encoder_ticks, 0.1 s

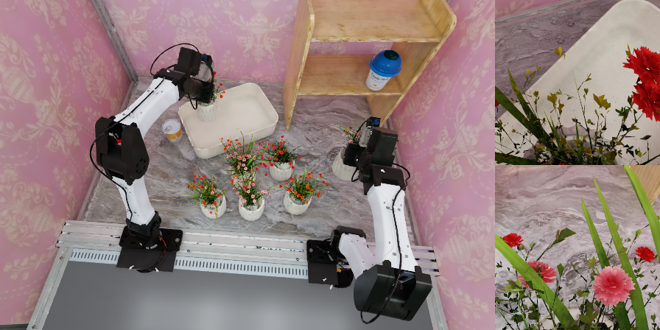R joints -6 49 43 -33 -1 1, 286 -334 203, 76 -8 -64, -11 -99 0, 18. L joints -15 105 96 -40 1 1, 479 170 201, 60 -19 -77, -30 -95 1, 19. Camera -193 -15 902, 49 2 -87, 7 -100 1
1975,2606,2540,1673,2037,2056,18,1873,3246,3136,1591,2060,2064,19

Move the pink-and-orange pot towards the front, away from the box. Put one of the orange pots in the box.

1954,2557,2452,1755,2032,2048,0,1892,3283,3134,1675,2048,2052,0
